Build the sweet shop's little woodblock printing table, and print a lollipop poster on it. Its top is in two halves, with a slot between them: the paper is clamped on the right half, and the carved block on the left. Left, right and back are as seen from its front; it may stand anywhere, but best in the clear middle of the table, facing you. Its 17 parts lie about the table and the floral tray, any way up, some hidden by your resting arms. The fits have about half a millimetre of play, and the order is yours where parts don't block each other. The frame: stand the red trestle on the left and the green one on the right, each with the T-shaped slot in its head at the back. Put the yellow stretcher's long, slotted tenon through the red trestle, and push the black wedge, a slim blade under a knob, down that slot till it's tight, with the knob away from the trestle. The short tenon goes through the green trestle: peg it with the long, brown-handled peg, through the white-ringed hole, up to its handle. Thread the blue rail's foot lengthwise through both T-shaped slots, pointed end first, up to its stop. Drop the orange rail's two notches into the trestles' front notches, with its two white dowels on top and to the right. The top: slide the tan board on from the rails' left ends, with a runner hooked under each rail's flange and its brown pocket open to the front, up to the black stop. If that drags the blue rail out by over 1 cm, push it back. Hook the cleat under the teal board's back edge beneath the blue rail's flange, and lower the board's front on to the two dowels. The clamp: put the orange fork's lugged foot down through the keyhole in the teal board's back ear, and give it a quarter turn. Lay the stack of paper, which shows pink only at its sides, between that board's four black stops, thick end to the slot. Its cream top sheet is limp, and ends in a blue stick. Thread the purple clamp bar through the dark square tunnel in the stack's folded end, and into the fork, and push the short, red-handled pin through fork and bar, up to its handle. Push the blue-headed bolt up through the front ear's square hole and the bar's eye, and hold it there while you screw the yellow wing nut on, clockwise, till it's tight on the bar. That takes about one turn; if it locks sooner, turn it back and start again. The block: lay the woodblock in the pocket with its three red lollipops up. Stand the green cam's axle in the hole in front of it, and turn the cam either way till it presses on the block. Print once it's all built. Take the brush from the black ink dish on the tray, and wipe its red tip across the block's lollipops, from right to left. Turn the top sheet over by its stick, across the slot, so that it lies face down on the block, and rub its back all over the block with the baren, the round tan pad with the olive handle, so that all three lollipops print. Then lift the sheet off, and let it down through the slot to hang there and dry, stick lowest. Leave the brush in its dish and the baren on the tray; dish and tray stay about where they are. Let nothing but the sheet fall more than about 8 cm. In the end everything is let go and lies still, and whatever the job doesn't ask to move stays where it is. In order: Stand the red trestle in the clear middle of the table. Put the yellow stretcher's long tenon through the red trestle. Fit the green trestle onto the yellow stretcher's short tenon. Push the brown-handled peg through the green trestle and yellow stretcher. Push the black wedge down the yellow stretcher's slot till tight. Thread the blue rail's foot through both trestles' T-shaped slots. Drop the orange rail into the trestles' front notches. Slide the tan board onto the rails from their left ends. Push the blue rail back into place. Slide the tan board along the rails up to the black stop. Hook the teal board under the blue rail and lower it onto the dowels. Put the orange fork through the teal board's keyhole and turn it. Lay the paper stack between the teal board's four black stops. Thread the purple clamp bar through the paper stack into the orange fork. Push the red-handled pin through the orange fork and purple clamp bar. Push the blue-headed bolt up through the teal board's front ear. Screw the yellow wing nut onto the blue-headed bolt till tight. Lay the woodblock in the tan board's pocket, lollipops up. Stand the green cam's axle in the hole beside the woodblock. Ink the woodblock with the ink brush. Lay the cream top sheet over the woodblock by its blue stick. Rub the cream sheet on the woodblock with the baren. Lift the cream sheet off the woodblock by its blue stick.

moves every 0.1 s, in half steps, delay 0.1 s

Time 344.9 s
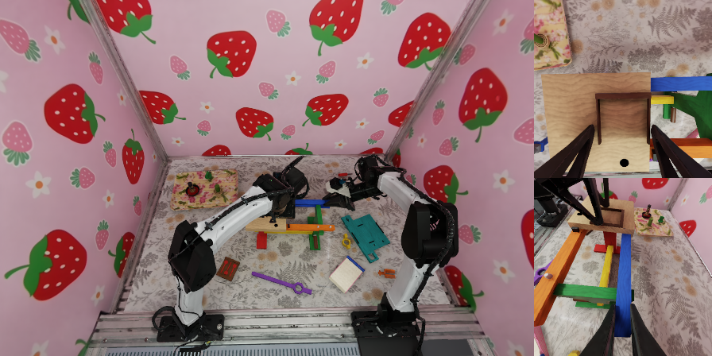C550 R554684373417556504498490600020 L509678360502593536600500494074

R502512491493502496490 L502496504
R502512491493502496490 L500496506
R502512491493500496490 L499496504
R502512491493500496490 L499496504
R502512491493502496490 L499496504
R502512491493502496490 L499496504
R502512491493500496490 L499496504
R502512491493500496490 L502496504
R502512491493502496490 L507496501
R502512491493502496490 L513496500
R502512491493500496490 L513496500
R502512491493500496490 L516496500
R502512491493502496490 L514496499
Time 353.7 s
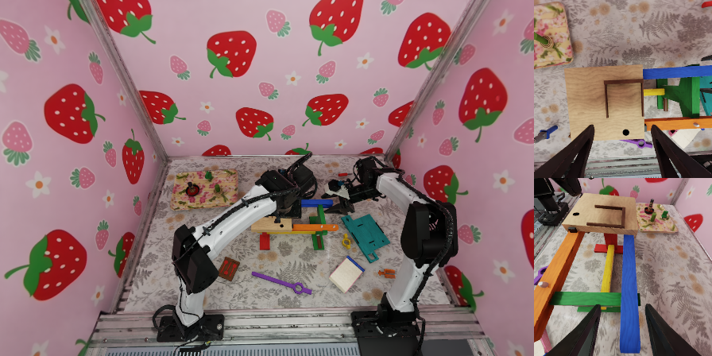C550 R554686371419558502498494600059 L513669355503593537600500494074

R540476499 L467492452511514512460
R550466500 L455486439516516516460
R563460493498506496500 L455458439528522513465
R569464480494510492500 L454448446538526514475
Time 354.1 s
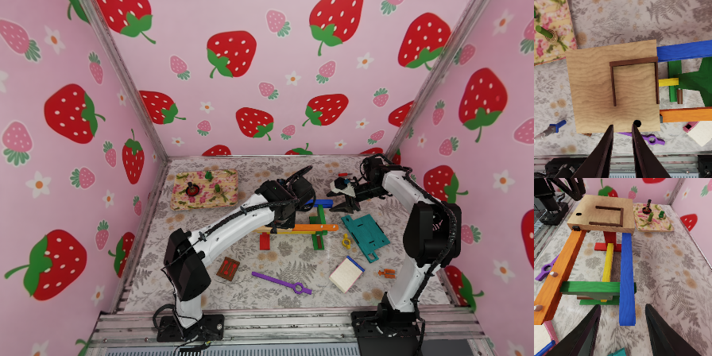C550 R561682372419558505500492600059 L507672346497592539599509487003

R552478476491508492500 L463458466532520511500
R554478464489516488500 L464468475534520513500
R557480454486524483500 L466476479535520514500
R547486456487522484500 L467482480531518513500
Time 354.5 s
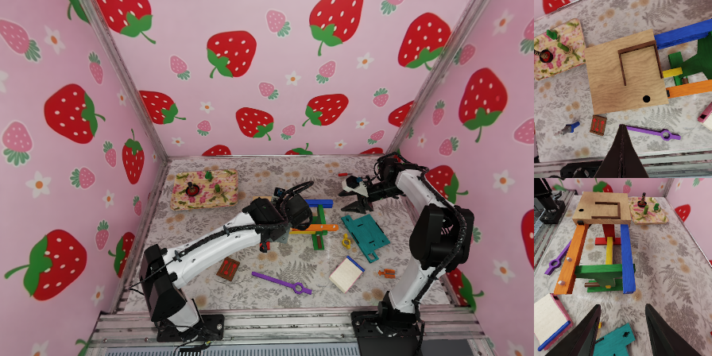C550 R570679368423563509507495600059 L501670339495586551596519478000

R552494450481530482500 L471480478535520511500
R555506444478534479500 L470484483541522514500
R543512455479528485500 L476488488532518511500
R545510456481532482500 L481496489535518511500
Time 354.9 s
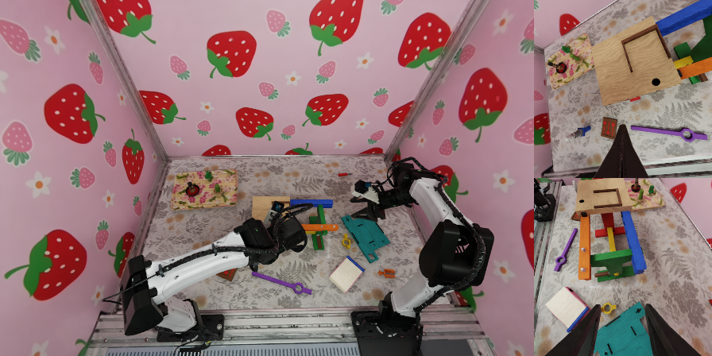C550 R578678360431571516522500598059 L497672332494578562590530470000

R546514452481538482500 L486506491541520511500
R548522443479542482500 L487536484542522515500
R550520450483542480500 L498546487541520514500
R541520467486536483500 L504538498538514508500
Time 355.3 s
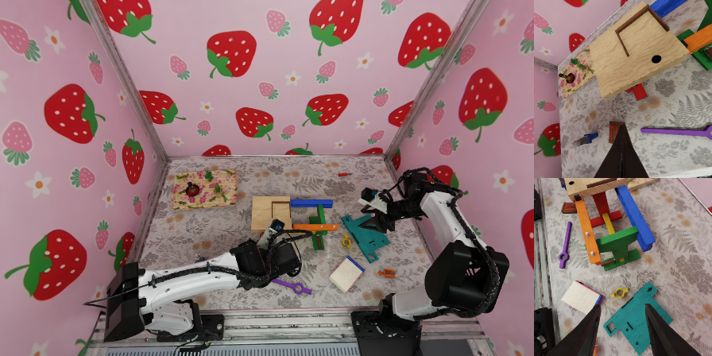C550 R584679351441578521539504592059 L494681329495568573583544465000

R536526470486534486500 L510540503531510503500
R534530471488534487500 L515546504526508501500
R536530470489536485500 L516558503523506501500
R528520482492528488500 L515540504517504501500
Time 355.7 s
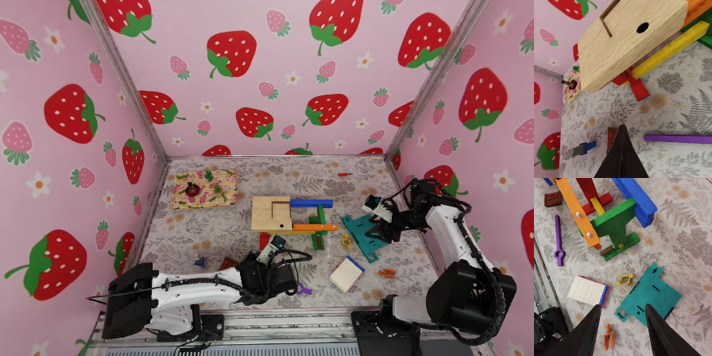C550 R588683344450583525553507584059 L494692327495560580578552465000

R528522485493528489500 L513542503514502499500
R530528483493530489500 L510546503511500496500
R532536475491534489500 L506566500508500499500
R526524485493526489500 L503548500507500498500
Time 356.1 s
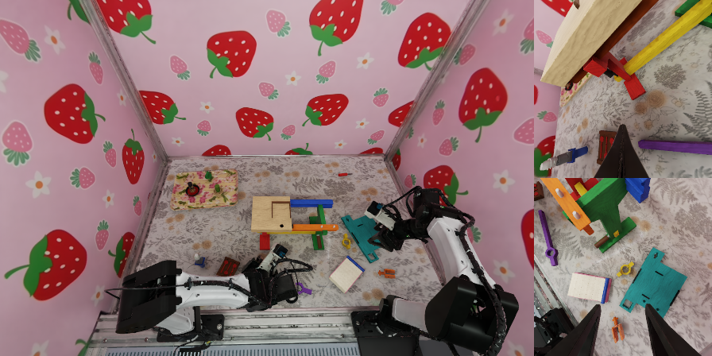C550 R591687339458586527564507576059 L494703327494558581575556465000

R531532485495532488500 L509516502508500494500
R538546477493540486500 L512490505509500489500
R541562469492548485500 L509486505509500492500
R540558474493546484500 L505488504507500495500
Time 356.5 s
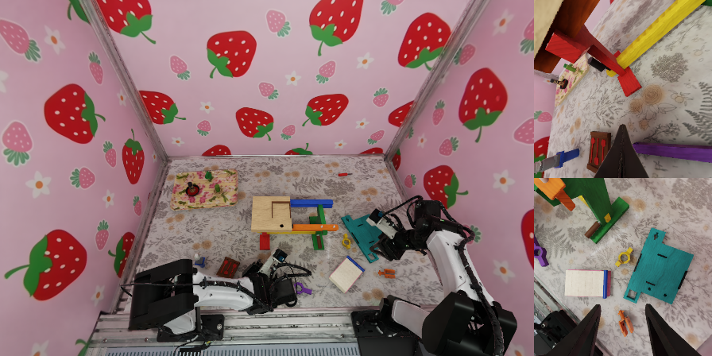C550 R595694332467590529576507564059 L495706327495558581576555466000

R539548488496540486500 L500490503507500498500
R537540497499536489500 L499492502
R533532501501530490500 L499492502
R527526502502524491500 L499494502
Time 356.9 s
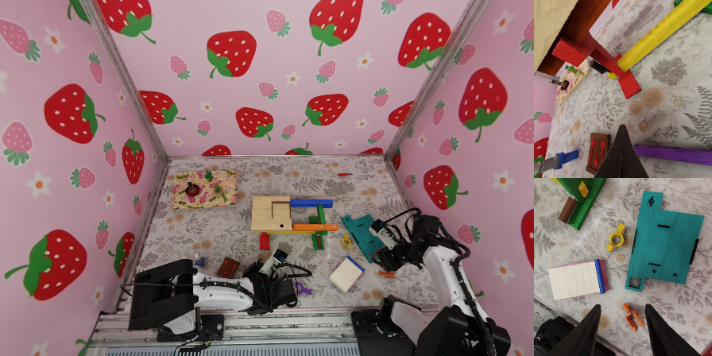C550 R598702328477592530586505551059 L495705327495556583576556467000

R525520505502520491500 L500496500
R520518507504518493500
R520516507502516494500
R519514505502516494500
